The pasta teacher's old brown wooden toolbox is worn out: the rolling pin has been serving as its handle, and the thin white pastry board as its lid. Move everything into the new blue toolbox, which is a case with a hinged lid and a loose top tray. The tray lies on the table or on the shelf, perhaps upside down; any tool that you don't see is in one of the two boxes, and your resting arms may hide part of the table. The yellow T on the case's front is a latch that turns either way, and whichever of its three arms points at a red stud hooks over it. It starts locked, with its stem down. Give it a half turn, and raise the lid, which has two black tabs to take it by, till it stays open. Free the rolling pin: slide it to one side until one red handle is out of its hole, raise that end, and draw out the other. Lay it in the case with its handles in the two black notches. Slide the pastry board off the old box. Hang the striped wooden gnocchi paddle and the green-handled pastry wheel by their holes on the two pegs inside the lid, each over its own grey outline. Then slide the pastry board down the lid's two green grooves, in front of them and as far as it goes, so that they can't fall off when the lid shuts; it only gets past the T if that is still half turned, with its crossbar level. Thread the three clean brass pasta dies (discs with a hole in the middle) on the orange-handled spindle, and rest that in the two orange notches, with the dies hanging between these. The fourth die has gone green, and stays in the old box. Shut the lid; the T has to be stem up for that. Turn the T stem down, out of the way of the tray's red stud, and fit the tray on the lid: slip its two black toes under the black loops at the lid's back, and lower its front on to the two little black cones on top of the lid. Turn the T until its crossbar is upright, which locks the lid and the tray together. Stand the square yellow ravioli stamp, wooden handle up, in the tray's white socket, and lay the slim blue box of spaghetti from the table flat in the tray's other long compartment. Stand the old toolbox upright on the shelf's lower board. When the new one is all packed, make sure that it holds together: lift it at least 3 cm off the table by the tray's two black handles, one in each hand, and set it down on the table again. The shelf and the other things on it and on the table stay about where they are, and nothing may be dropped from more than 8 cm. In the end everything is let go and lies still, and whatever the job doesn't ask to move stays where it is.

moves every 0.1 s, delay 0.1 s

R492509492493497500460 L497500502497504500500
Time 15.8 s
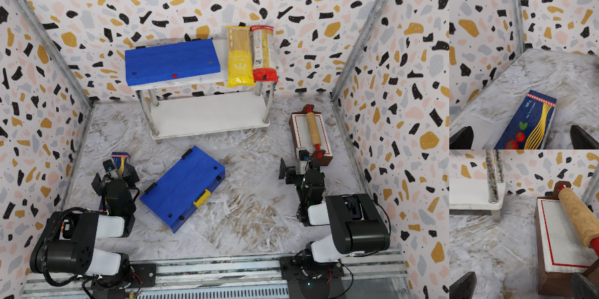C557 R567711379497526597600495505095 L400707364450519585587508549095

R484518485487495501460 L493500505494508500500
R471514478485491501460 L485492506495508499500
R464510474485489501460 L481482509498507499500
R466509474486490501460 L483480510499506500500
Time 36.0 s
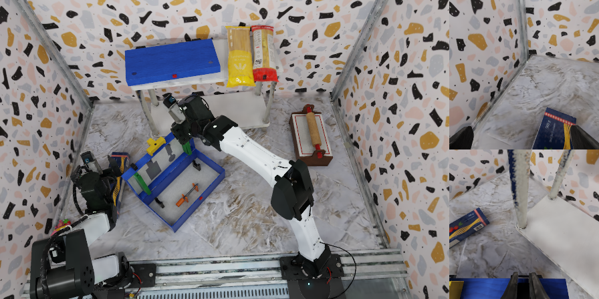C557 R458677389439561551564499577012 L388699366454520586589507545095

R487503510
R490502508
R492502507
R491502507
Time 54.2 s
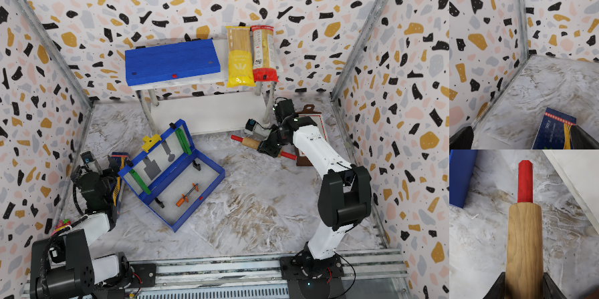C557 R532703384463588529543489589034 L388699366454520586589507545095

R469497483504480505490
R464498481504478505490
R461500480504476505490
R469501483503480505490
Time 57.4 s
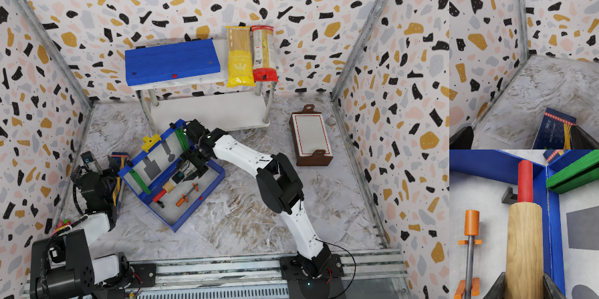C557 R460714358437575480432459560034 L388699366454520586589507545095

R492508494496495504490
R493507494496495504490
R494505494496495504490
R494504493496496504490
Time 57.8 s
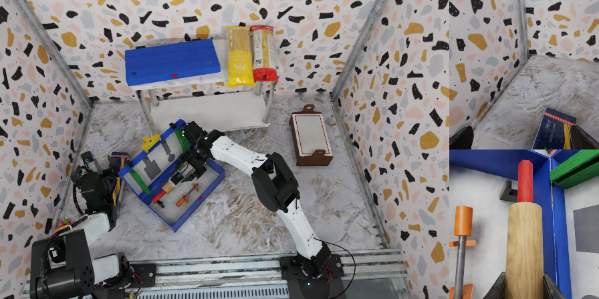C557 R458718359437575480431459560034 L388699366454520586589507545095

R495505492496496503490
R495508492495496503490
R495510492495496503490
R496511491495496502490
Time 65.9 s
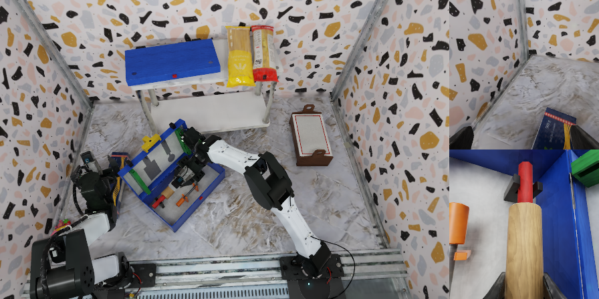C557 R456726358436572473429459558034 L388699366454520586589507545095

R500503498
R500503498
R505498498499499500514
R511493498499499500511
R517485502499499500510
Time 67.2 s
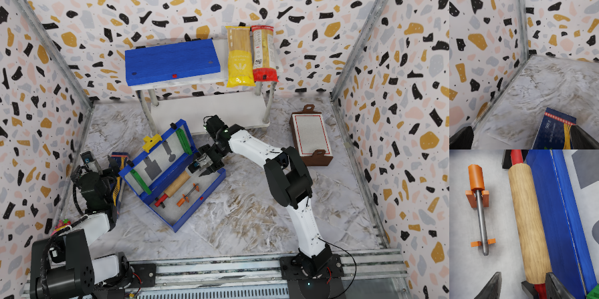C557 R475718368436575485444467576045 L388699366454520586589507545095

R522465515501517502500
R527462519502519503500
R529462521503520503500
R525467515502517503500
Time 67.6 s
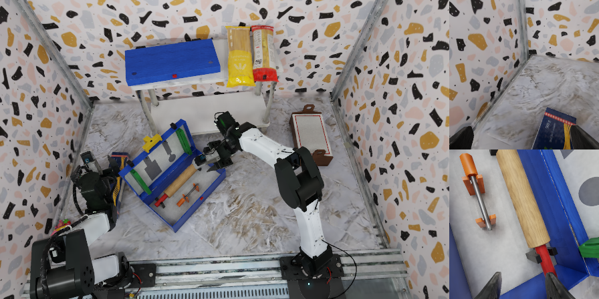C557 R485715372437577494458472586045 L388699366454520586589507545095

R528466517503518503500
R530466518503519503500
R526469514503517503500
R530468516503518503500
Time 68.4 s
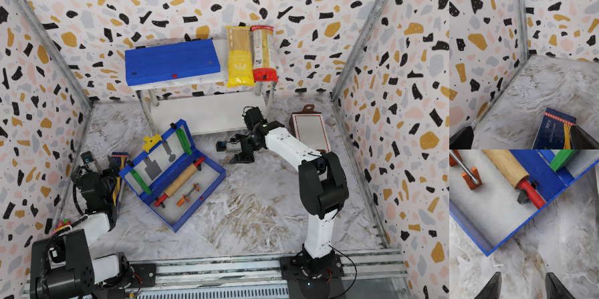C557 R506711379442581511490480597045 L388699366454520586589507545095

R528473513503517502500
R532473513503518502500
R534473513502519502500
R530475511502517502500
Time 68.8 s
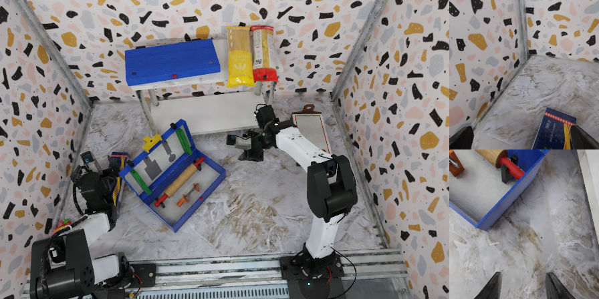C557 R517710382447582519507483598045 L388699366454520586589507545095

R533475512502518502500
R535476511502519502500
R531477509502516502500
R534477510502518501500
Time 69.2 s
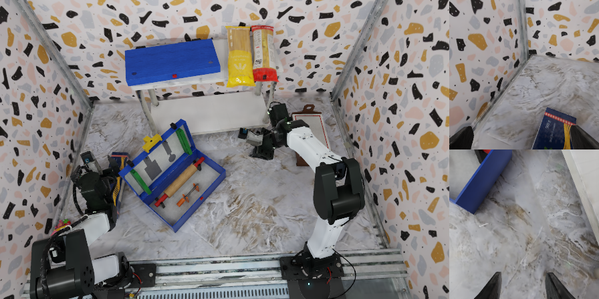C557 R527709385451584524523486596045 L388699366454520586589507545095

R536477510502519501500
R530477508502516501500
R534477509502517501500
R536477510502518501500
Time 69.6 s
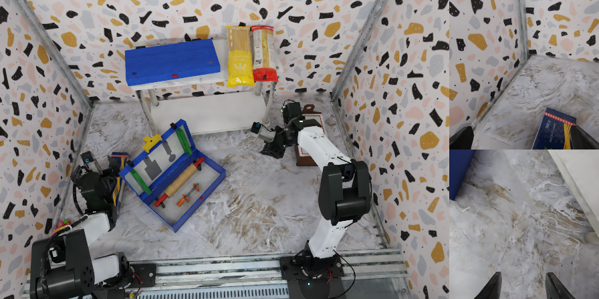C557 R540709388458586529541489590045 L388699366454520586589507545095

R531477510503516501500
R534476512504518501500
R535475513504519501500
R531474513504517501500
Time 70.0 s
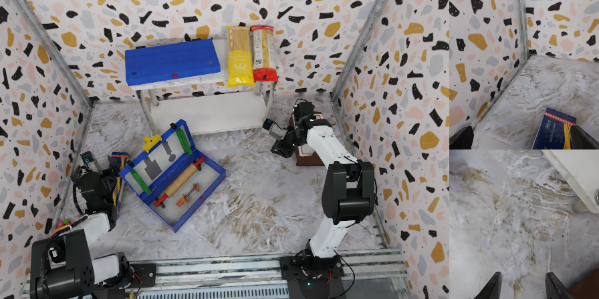C557 R550710389464588532555493583045 L388699366454520586589507545095

R535473515504518501500
R537473517504519500500
R532474516505517500500
R535479516503518500500
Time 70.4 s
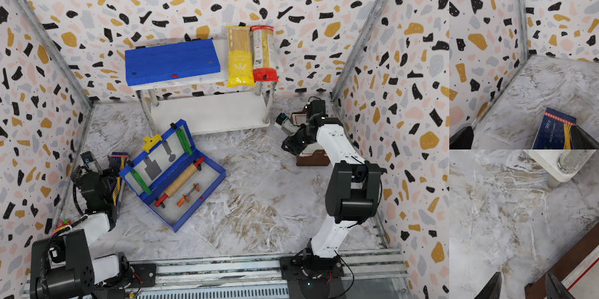C557 R563708392472589536571494570045 L388699366454520586589507545095

R537483516501520501500
R532483516502517501500
R536485516501519501500
R538486515501520501500
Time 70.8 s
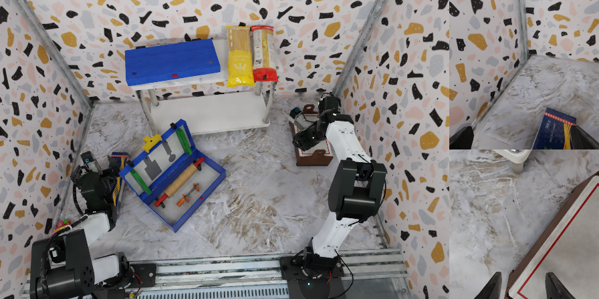C557 R574708395479590537582496556045 L388699366454520586589507545095

R533485515501517500500
R537485515501519500500
R538485516501520500500
R532486515502517500500
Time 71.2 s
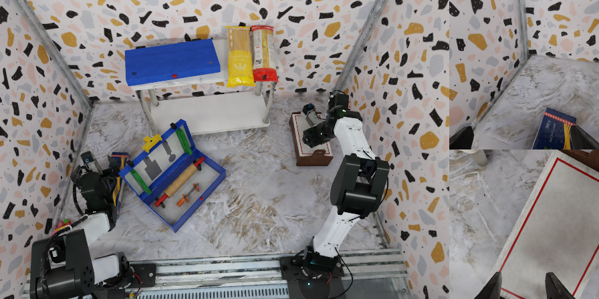C557 R583708398485592537590498543045 L388699366454520586589507545095

R537486515501519500500
R539486515500520500500
R533485515501517500500
R535486515502518500500
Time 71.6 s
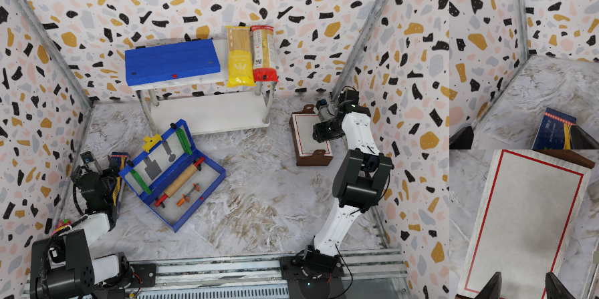C557 R594708401492593536597499525045 L388699366454520586589507545095

R532486513502517500500
R532485516502516500500
R523485513503512499500
R518489511504509499500
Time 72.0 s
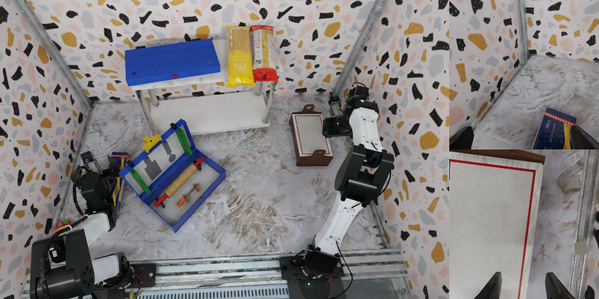C557 R605708405498594534600499508045 L388699366454520586589507545095

R514493510504507499500
R515494513505506499500
R516493514505506499500
R512491513506504498500
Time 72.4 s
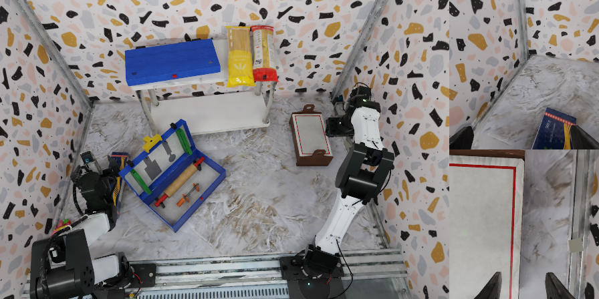C557 R608711405499595532600500503045 L388699366454520586589507545095

R509490513507503498500
R506491512507501498500
R505494511507501498500
R504497509506501498500
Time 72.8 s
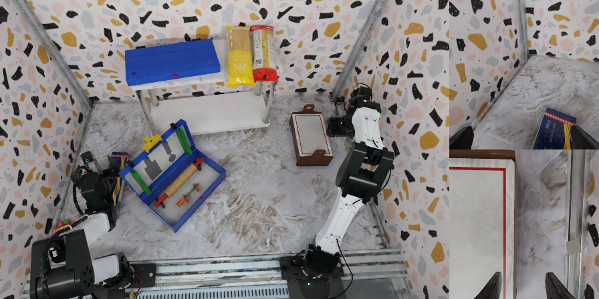C557 R609712406500595532600500501045 L388699366454520586589507545095

R504495509505501498500
R505490510506501498500
R505487511507501498500
R505487511506501498500
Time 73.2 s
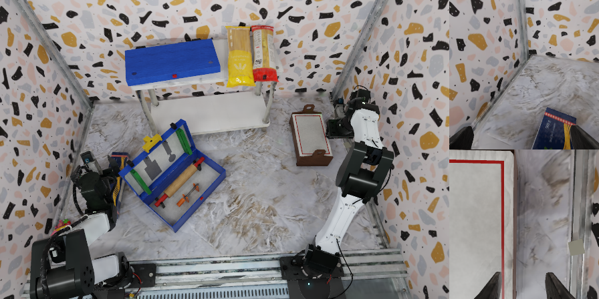C557 R609714406500595532600500501045 L388699366454520586589507545095

R504488510506501498500
R504488510506501498500
R504488509505500499500
R503489507504500499500
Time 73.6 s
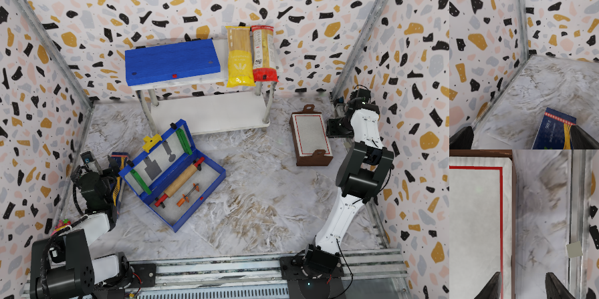C557 R609714407500594534600499501045 L388699366454520586589507545095

R502490505504500499500
R501492503
R501494501
R500495500
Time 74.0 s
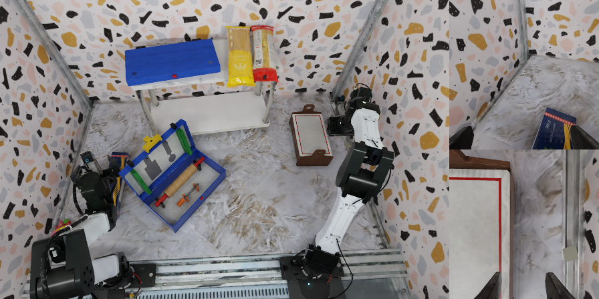C557 R610712408501593536600498501045 L388699366454520586589507545095

R500496499
R499496499
R498496500
R498496499
R498496499
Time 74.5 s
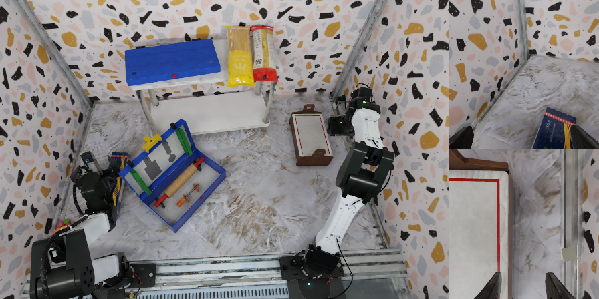C557 R610712409502593537600498500045 L388699366454520586589507545095

R498498499
hold
R498503499
R499503500
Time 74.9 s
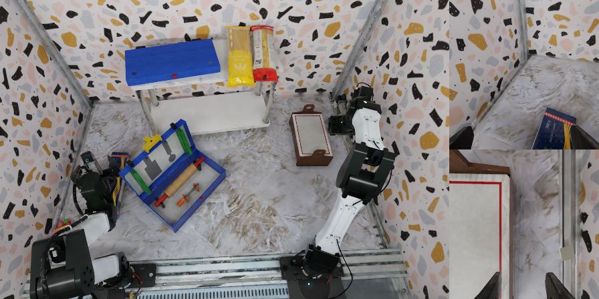C557 R610711408502593538600498500045 L388699366454520586589507545095

R499502500
R499502500
R500502500
R500502500
hold
R500502501499500500460
R501502501499500500460
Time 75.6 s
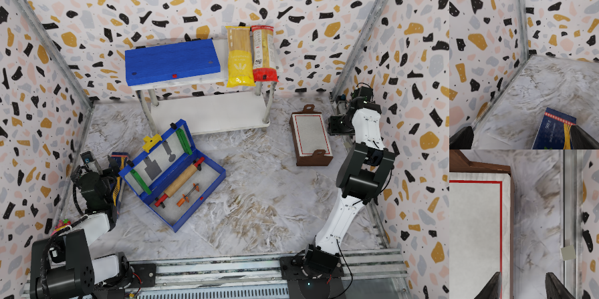C557 R610711408501593538600498500034 L388699366454520586589507545095

R500507502500500500476
R500510503
R500513503
R500513502
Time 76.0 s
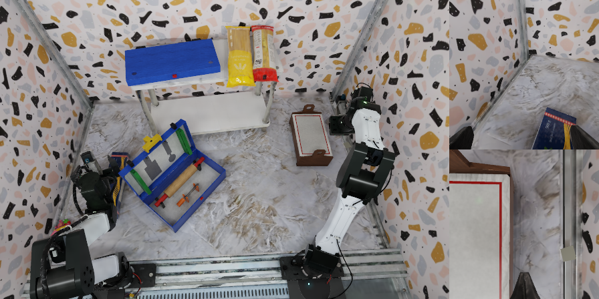C557 R610711409502592538600498500000 L388699366454520586589507545095

R500514501
R499515501
R499514500
R499513500
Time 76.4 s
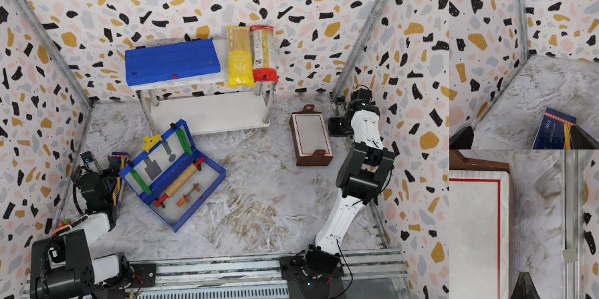C557 R610714408501592538600498500000 L388699366454520586589507545095

R499512500498501501500
R499511500
R500510500
R500510500
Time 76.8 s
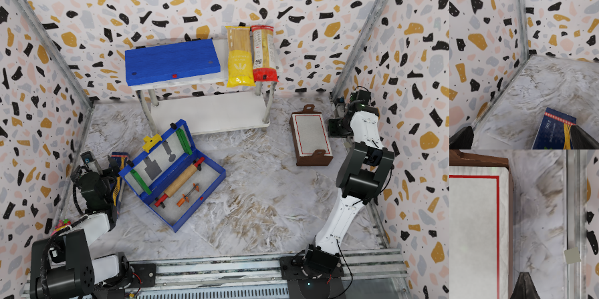C557 R610714408501593538600498500000 L388699366454520586589507545095

R500510500
R500510500
R500510500
R500509500
R500508500
R500504501
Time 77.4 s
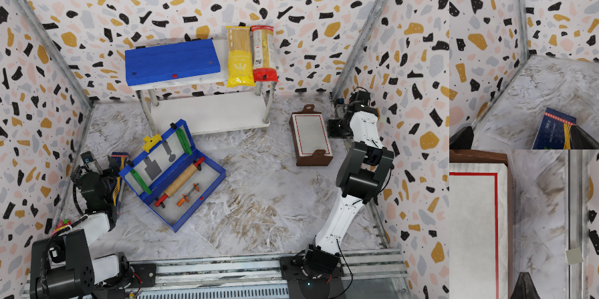C557 R610716408501593537600499500000 L388699366454520586589507545095

hold
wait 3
R497499502501499499500
R493499503501498499500
R489499504501497499500
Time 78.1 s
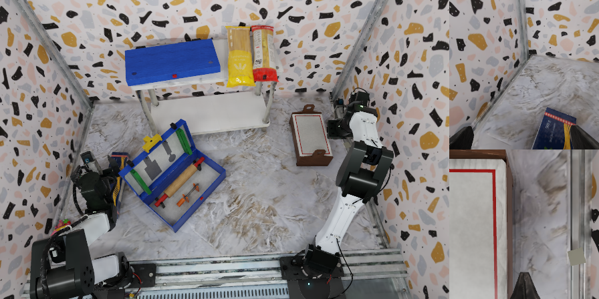C557 R610717408501593536600499500000 L388699366454520586589507545095

R487499504500496499500
R487499503500497500500
R488500502500497500500
R487500502
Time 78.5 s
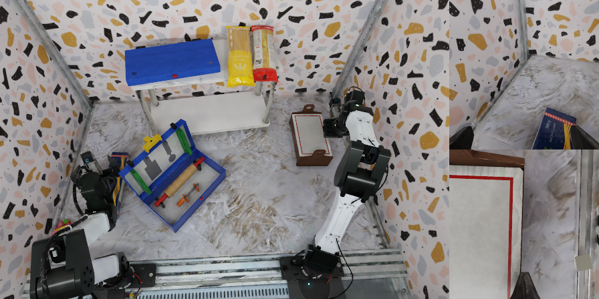C557 R606717410500593537600499503000 L388699366454520586589507545095

R485500503500500499500
R480501502500502500500
R478502500500503500500
R478502496500504500500
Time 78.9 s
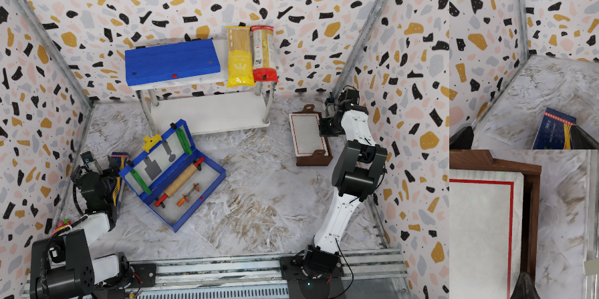C557 R601717411500593537600499503000 L388699366454520586589507545095

R479498495500504499500
R485492496501503499500
R491485497502501498500
R498482497503500498500
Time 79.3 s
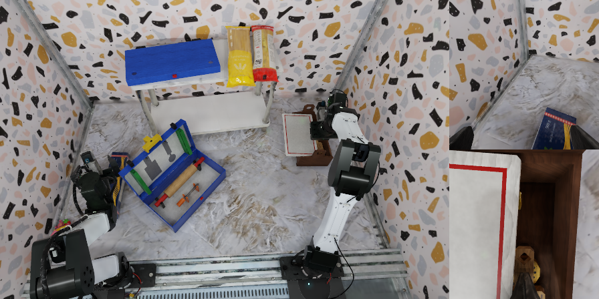C557 R595722410500594534600500501000 L388699366454520586589507545095

R501481495
R504477494501500499500
R507474493
R509466496502500498500
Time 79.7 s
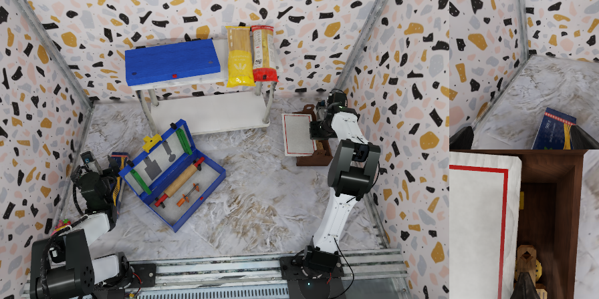C557 R595721410500594533600500501000 L388699366454520586589507545095

R510460500504500498500
R509465500504500498500
R507473498504500498500
R504481495
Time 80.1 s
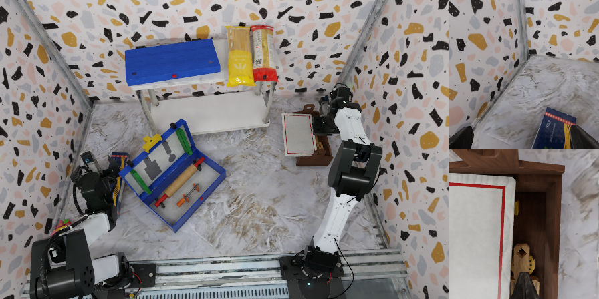C557 R596716411500594535600500500000 L388699366454520586589507545095

R503483494
R503483494
R503483495
R503485495
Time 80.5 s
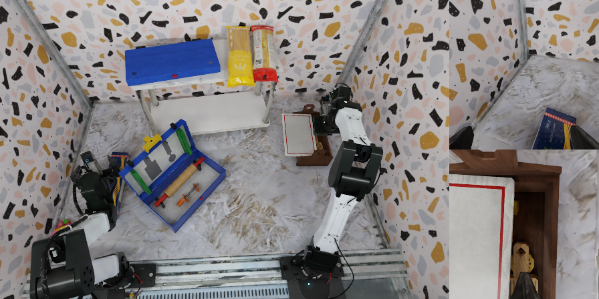C557 R597713411501593536600500500000 L388699366454520586589507545095

R502491496
R501499497
R500505498
R500505499
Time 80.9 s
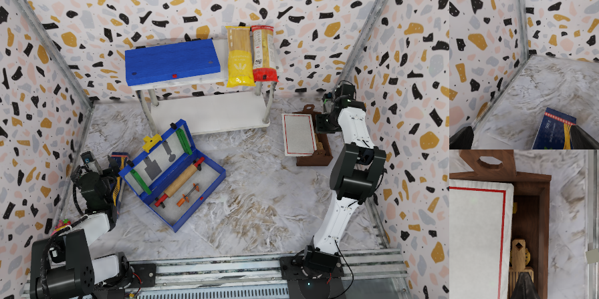C557 R597710410501593538600499500000 L388699366454520586589507545095

R500504500
R500503500
R500503501
R500503501
R500503501
R500503501
R500503501
R500503501
R500503501
R500503501
R500503500
R500502501
R500502500
R500502501
hold
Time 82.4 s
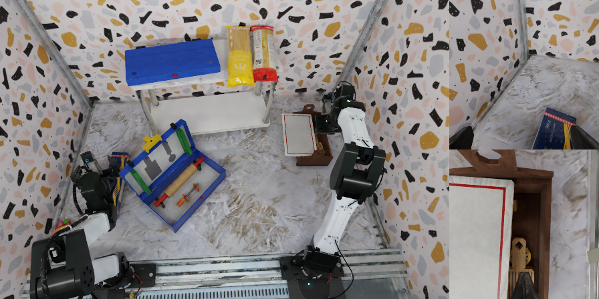C557 R597711410501593537600499500000 L388699366454520586589507545095

hold
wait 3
R499494502505499494526
R498490503509499487526
R494486501513499481518
